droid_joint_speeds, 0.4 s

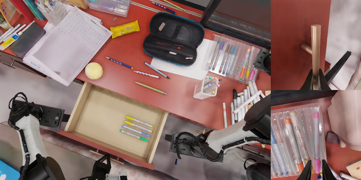R joints -27 110 81 -51 -1 -9, 357 -507 225, 17 -7 -98, -30 -95 1, 19. L joints -130 145 86 -58 -37 -40, -125 21 68, 70 -10 -71, -70 11 -71, 9. Camera 28 -74 1027, 17 3 -99, 20 -98 0

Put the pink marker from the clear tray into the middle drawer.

[0.00, 0.03, -0.01, 0.03, 0.00, -0.02, 0.81, 0.00, 0.00, 0.00, 0.00, 0.00, 0.00, 1.00]
